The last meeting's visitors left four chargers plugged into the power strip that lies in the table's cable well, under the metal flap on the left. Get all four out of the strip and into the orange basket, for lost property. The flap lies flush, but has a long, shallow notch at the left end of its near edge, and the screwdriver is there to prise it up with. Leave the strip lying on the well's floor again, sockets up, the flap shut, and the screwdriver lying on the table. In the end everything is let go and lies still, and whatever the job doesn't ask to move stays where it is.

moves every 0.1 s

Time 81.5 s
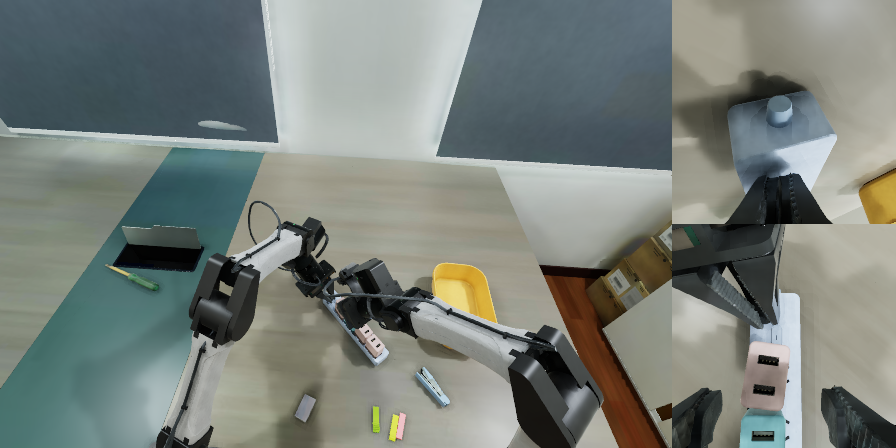C546 R513684362461577551579499562048 L502699373550585482575469559000

R498499500 L476549494496500517500
L476549494496500517500
L476549494496500517500
L476549494496500517500
R498509502500502500500 L476549494496500517500
R497516504500504500500 L476549494496500517500
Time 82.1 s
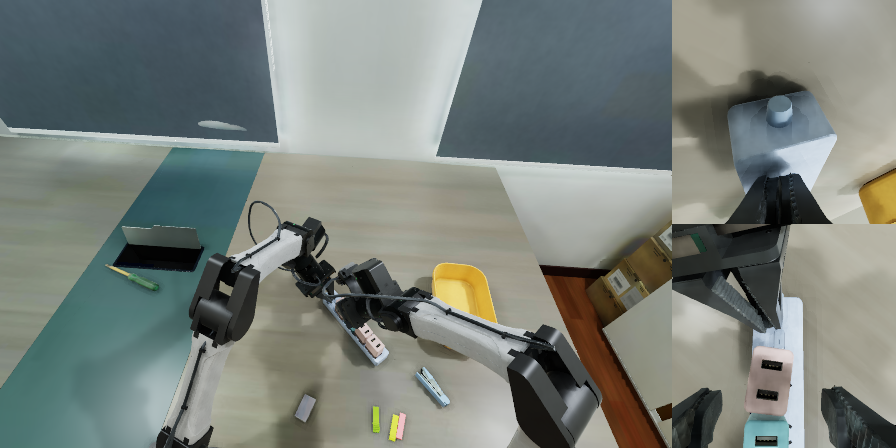C546 R512684362460576551578499562048 L502699373550585482575469559000

R496524505500505499500 L476549494496500517500
R497527506500507499500 L476549494496500517500
R499527507500509500500 L476549494496500517500
R500527507500510500500 L476549494496500517500
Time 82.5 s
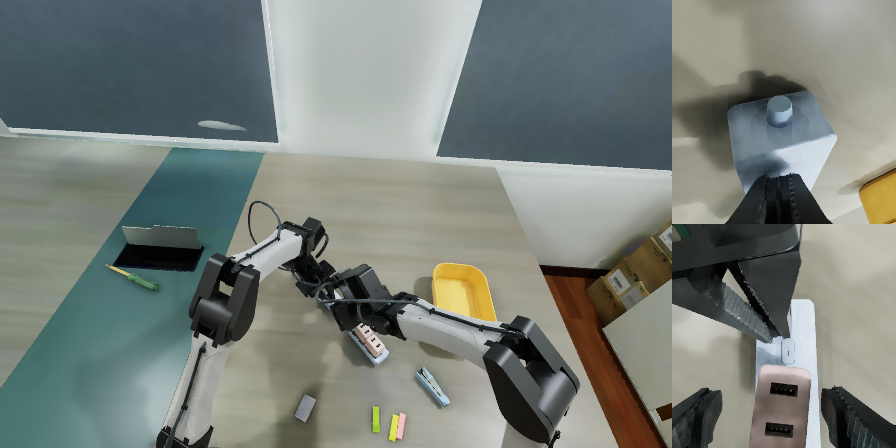C546 R509691364462576552580499560048 L502699373550585482575469559000

R503520504500509500500 L476549494496500517500
R506514501500507499500 L476549494496500517500
R507508500499505499500 L476549494496500517500
R508506499499504499500 L475549494496500517500
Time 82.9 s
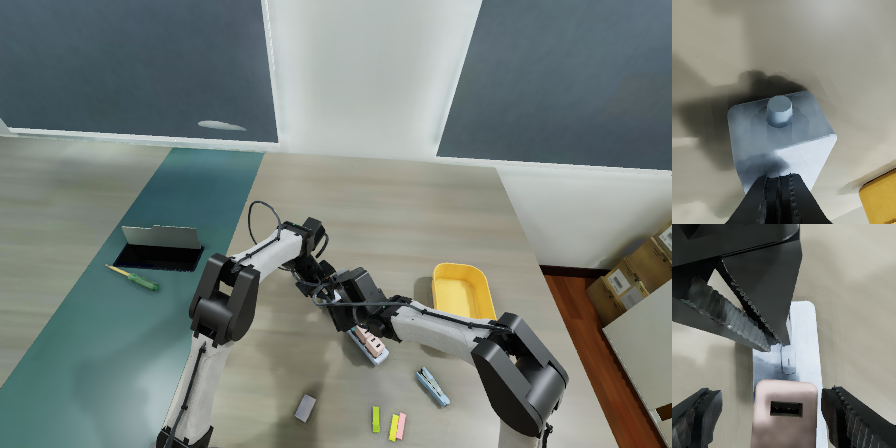C546 R508694365463576554582499557048 L502699373550585482575469559000

R508507498499503499500 L476549494496500517500
R508507498499503499500 L476549494496500517500
R508507498499503499460 L476549494496500517500
R506504499499502499460 L476549494496500517500
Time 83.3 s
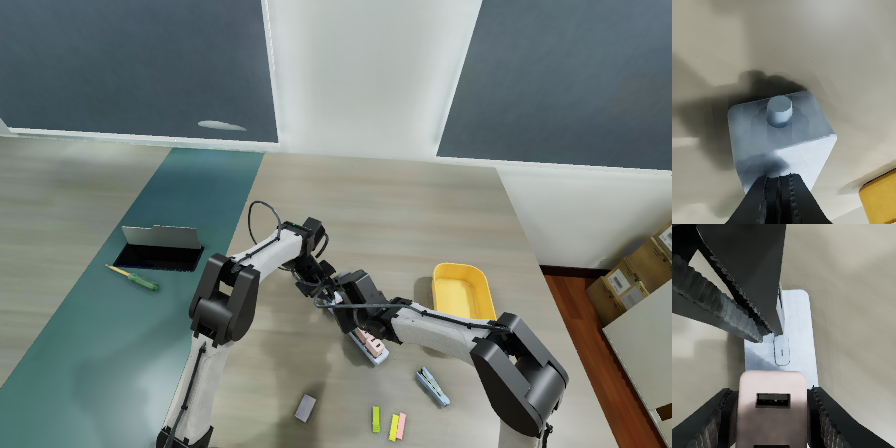C546 R509696365465576554583499555027 L502699373550585482575469559000

R503500500500501500472 L476549494496500517500
R501500499499500500474 L476549494496500517500
R501501499499500500474 L476549494496500517500
R501501499499500500474 L476549494496500517500
R495482504504500504490 L476549494496500517500
R489463510509500508490 L476549494496500517500
R490444509508500507490 L476549494496500517500
R493425508507500506490 L476549494496500517500
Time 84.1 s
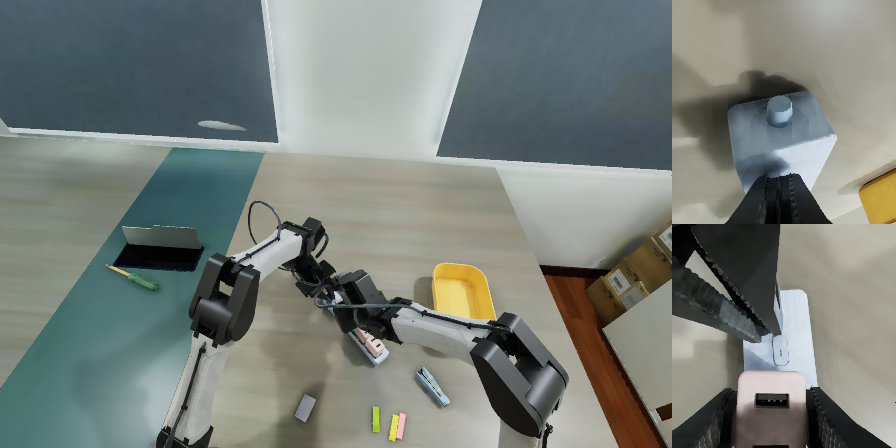C546 R509695365466577554584499554027 L502699373550585481575469559000

R493426509507500506490 L476549494496500517500
R492429510509500507490 L474549495496500517500
R496414506508500506490 L473550497497500518500
R503413498502500501490 L473549497497500518500
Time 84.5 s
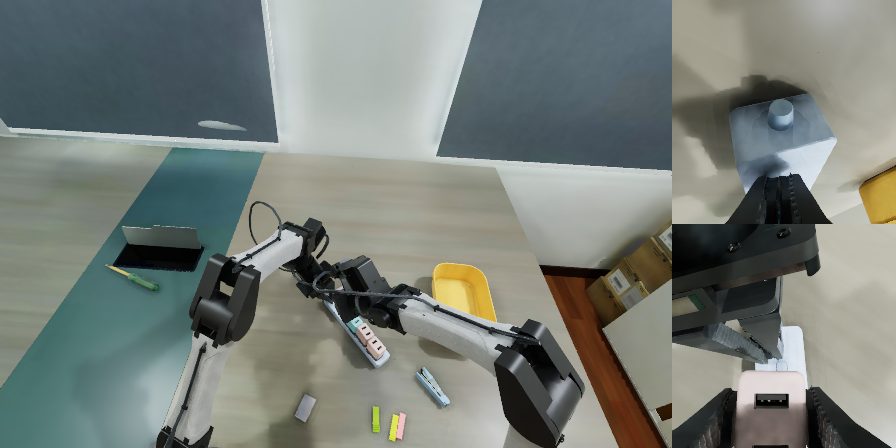C546 R508679366464575556584500554027 L503699373550584481575469559000

R507441494 L473549497497500518500
R509469491497500496490 L473549497497500518500
R510492490496500496490 L473549497497500518500
R507498494497500497490 L473549497497500518500
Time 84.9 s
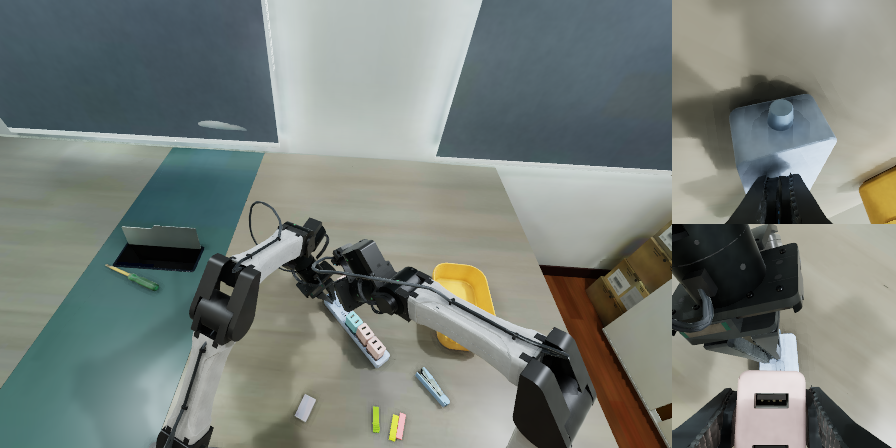C546 R510670365466577554584499554027 L503699373550584481575469559000

R504493498 L473549497497500518500
R501490500 L473549497497500518500
R500489500 L473549497497500518500
R499488501 L473549497497500518500
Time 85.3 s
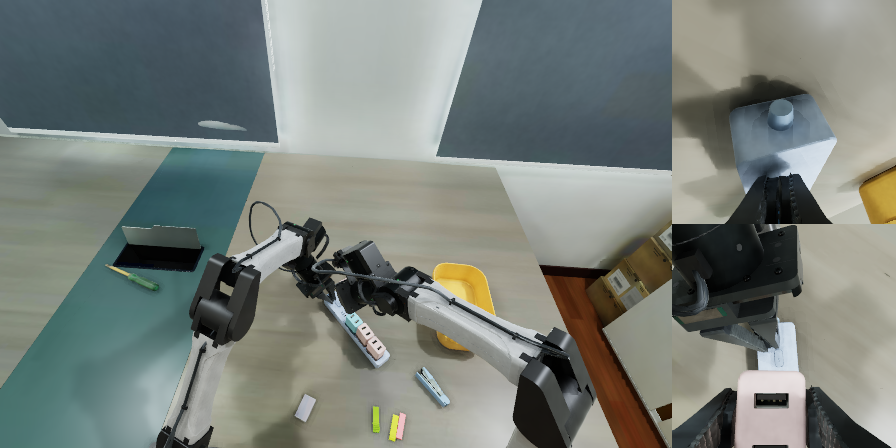C546 R510671364467579552584499554026 L503699373550584481575469559000

R498488502503500502490 L473549497497500518500
R498489502503500502490 L473549497497500518500
R499492502 L473549497497500518500
R499495502 L473549496497500518500
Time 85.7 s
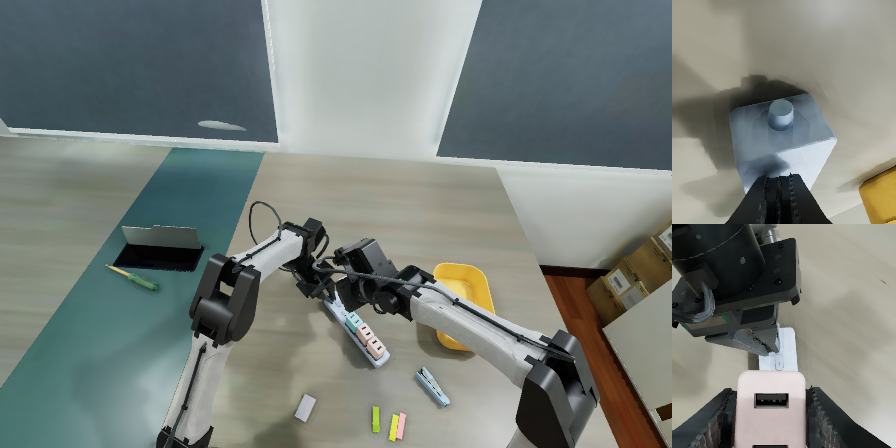C546 R510668364466577553584499554026 L503699373550584481575469559000

R499498502 L473549497497500518500
R499499502 L473549497497500518500
R499499502 L473549496497500518500
R499499502 L473549497497500518500
L473549497497500518500
R504501505500501500490 L473549497497500518500
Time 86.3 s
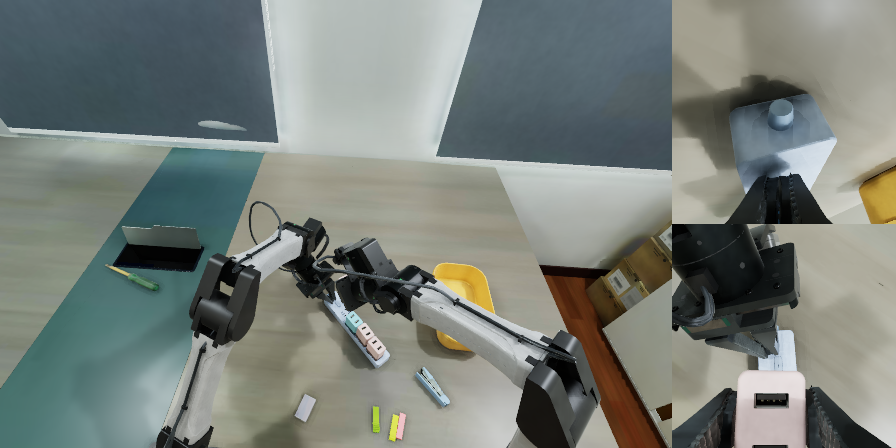C546 R510668364466577554584499554026 L503699373550584481575469559000

R519502516499505499490 L473549497497500518500
R540505530498510498490 L473549497497500518500
R567508544496516497490 L473549497497500518500
R590514550493520496490 L473549497497500518500
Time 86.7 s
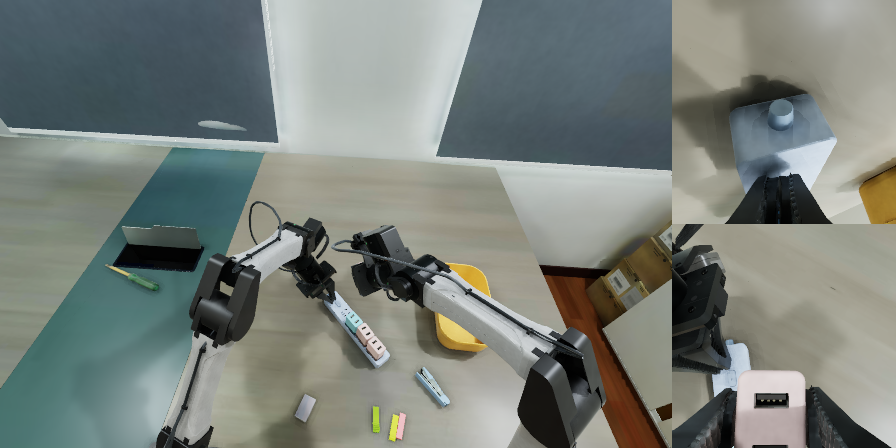C546 R524665375473576560591499542026 L503699373550584481575469559000

R606520546490522495490 L473549497497500518500
R614526538487523496490 L473549497497500518500
R618532527485523496490 L473549497497500518500
R616534514484521498490 L473549497497500518500
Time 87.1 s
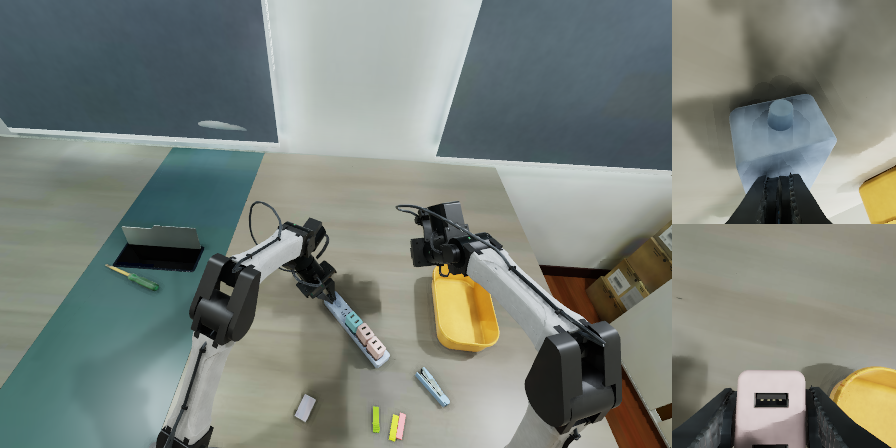C546 R565666391494578562599498512026 L503699373550584481575469559000

R607533502484519499490 L473549497497500518500
R591530494486516501490 L473549497497500518500
R568527490487512502490 L473549497497500518500
R541526489489506502490 L473549497497500518500
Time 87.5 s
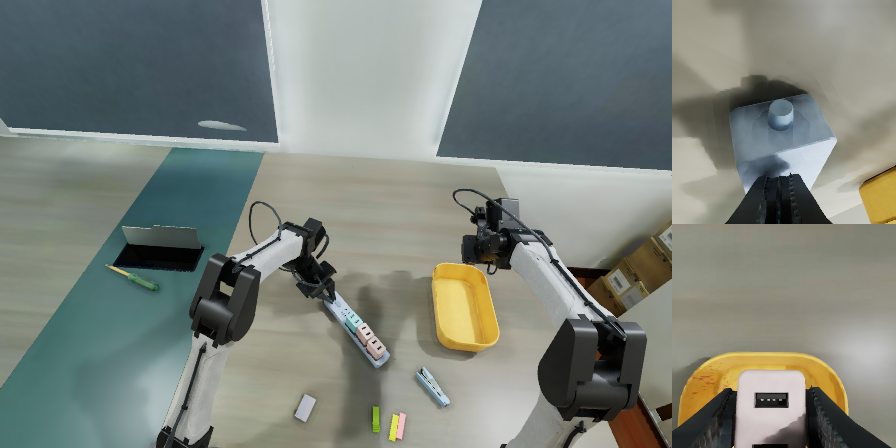C546 R597668392509582556599497489026 L503699373550584481575469559000

R516524491490501503490 L473549497497500518500
R500523492491498503490 L473549497497500518500
R494522494492497503490 L473549497497500518500
R494521494492497502490 L473549497497500518500
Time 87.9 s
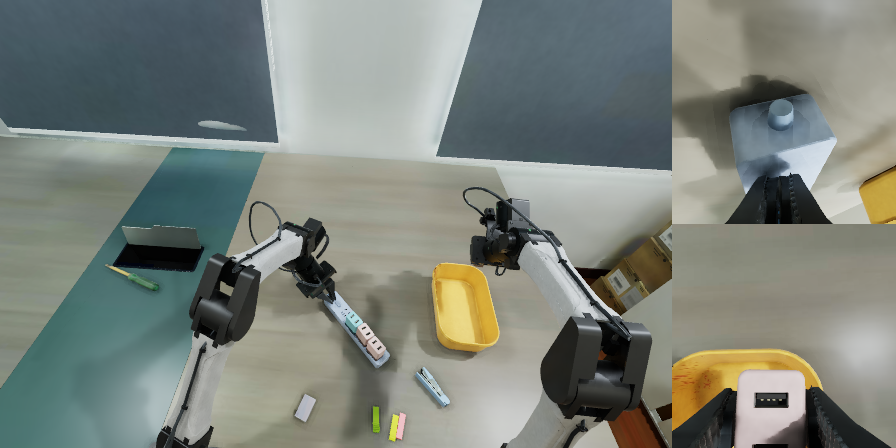C546 R600669391509583555599498487026 L503699373550584481575469559000

R495521494492498502490 L474549496497500518500
R495521494492498502490 L473549497497500518500
R496519495493498502490 L473549497497500518500
R497512496496498501490 L473549497497500518500
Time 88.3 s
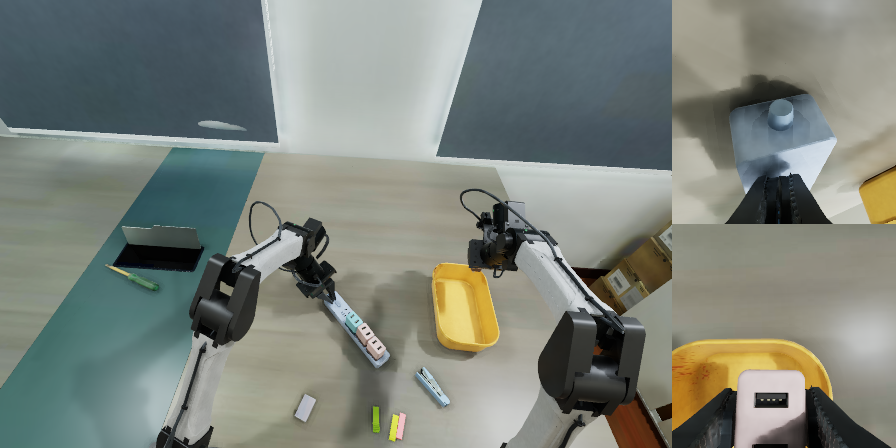C546 R600673390507586550599498489026 L503699373550584481575469559000

R498504498 L473549497497500518500
L473549497497500518500
L473549496497500518500
L473549497497500518500
R499510499 L480535497498500512500
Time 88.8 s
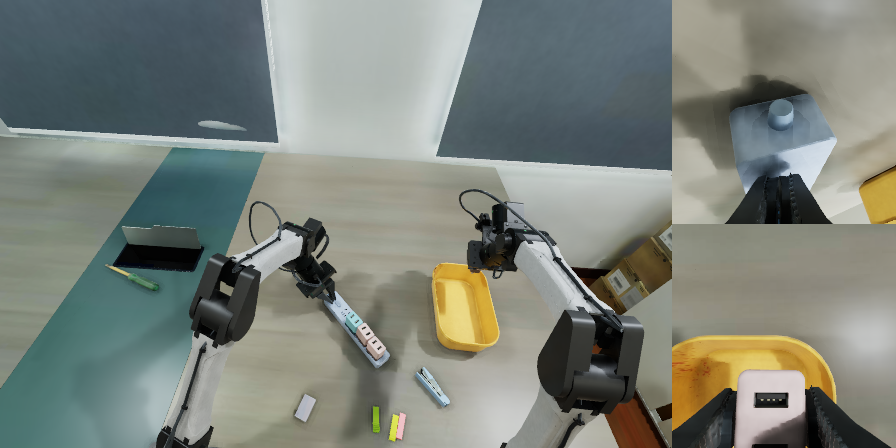C546 R599674390506587550599499490026 L503699373550584481575469559000

R498520499 L487521498499500507500
R498525498 L492513499500500503500
R498526501 L495499499501500501500
R498525505 L498485499501500499500
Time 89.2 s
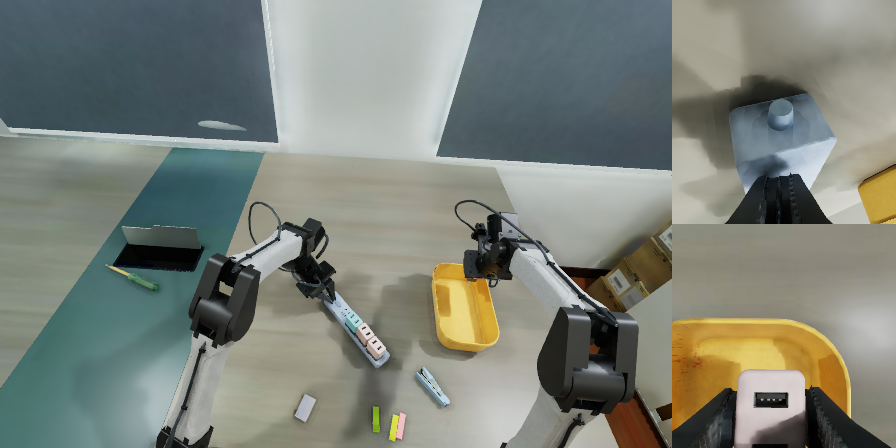C546 R599682388506588547599499490026 L503699373551584481574468559000

R498524506503500500490 L500475500502500497500
R497530506 L500476500502500498500
R497535505 L500477501502500498500
R497538504 L501477503504500497500
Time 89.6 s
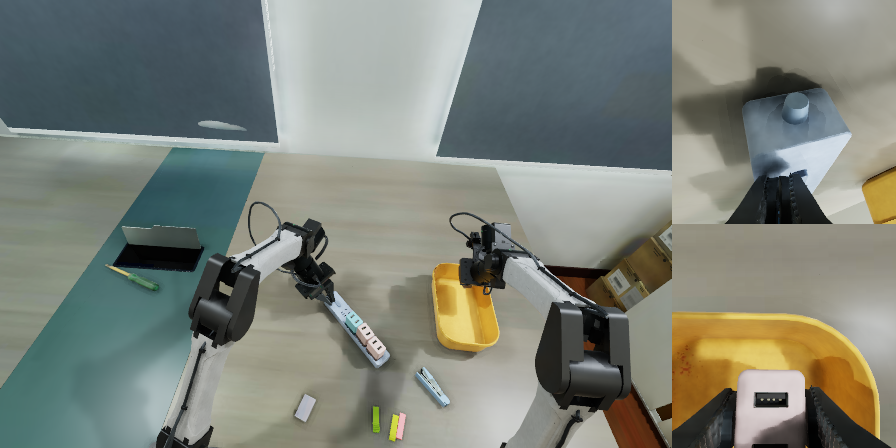C546 R598691388506588548600499490026 L502699371550584479575471560000

R497538504 L502477505505500497500
R498524506503500500490 L502477506505500497500
R499511507504500500490 L502477506505500497500
R500502508504500500490 L502479506505500497500
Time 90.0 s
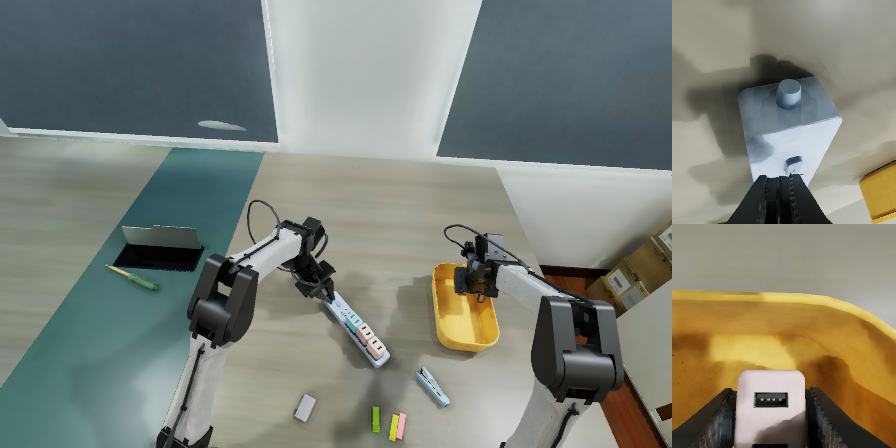C546 R598698388506588548600499491026 L502696372551584480574469559000

R500501506503501500490 L502485505504500497500
R500502503502501500514 L501493503
R500503502501501500514
R500504500500500500512 L500503500
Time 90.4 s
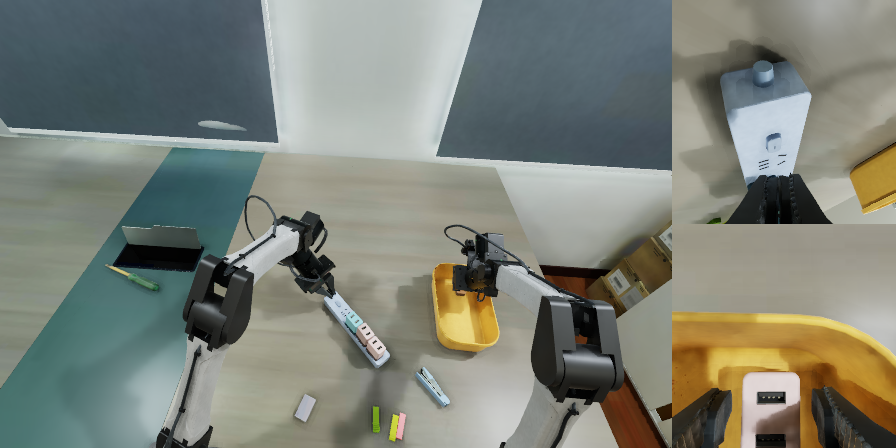C546 R598698389506586550600499491039 L502693373552584483574466558000

R500504499 L501503500
R499505498 L501503499
R499504498 L501503499
R499488498 L506503495499502500500
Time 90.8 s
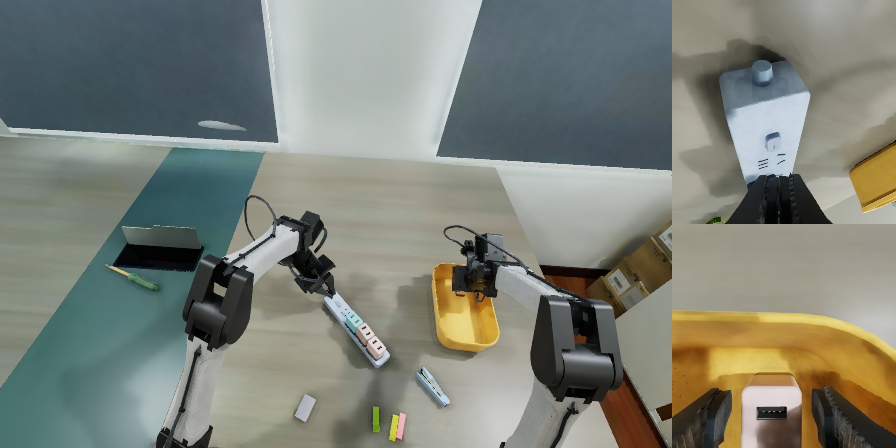C546 R597699389506586550600499491039 L503692373553583483574465558000

R500471499 L511503490499504500500
R501456499 L516503486499506500500
R501457502 L514503488499505500500
R499449499 L516503485499506500500
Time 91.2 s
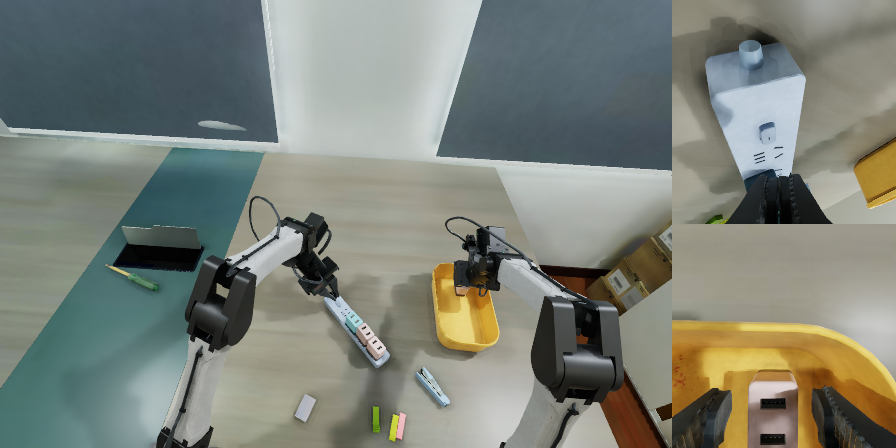C546 R597693389505588548600499491039 L505692371552583481576465555000

R496445495 L516504485499506501500
R495438495502499500500 L517504483499507501500
R485443490504497500500 L514504486499505501500
R477453482504495500500 L509504491499503501500
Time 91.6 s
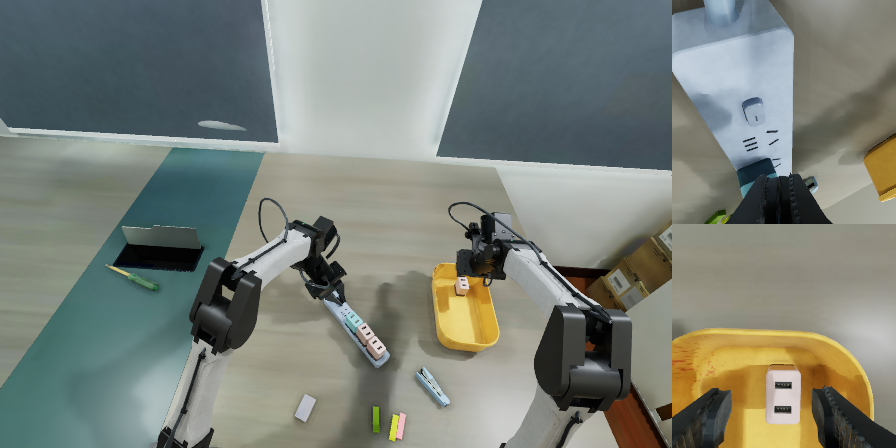C546 R594681389504587550600499494039 L509692367551583478578465551000

R468469475503492500500 L504512496
R465482472502491501500 L502520497
R466490472502491501500 L502528498
R466490475503491501500 L501535496
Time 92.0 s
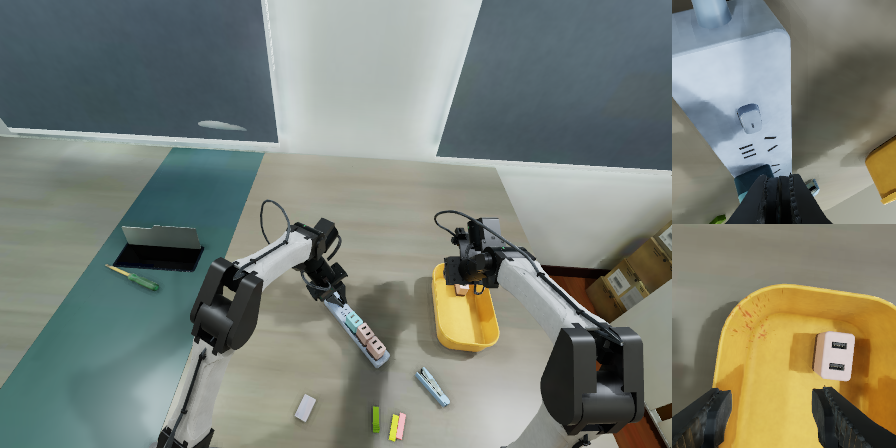C546 R583679381499587549600499504039 L510694367552583479578464550000

R466486479506491501500 L501530496
R465482482508491502500 L501525496498501502500
R465482483508492502500 L501520496498501502500
R465482483508492502500 L501518495497501502500
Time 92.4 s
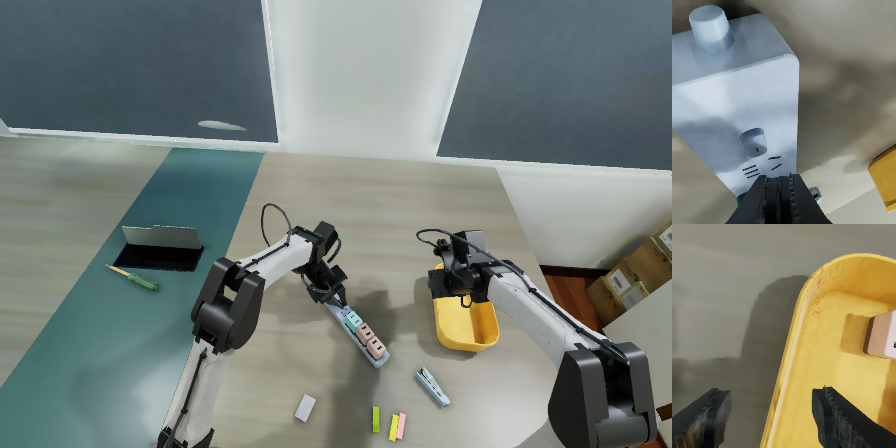C546 R570679373493586550599499515039 L510697368552583480578463550000

R465484483508492502505 L500519494497501502500
R466485482508493502505 L500518494497501502500
R467485483508493503500 L499516494497500502500
R467484484508493503500 L500510496
